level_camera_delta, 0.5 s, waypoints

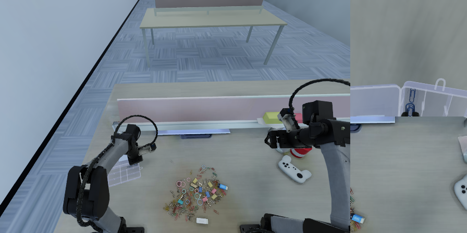R 409 531 350, -1 88 48, 100 0 2, 93. L -216 762 398, 1 98 18, 38 17 -91, 5. Camera 839, -1 73 68, 100 2 0

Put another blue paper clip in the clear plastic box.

R500500500 L471544497485509503495
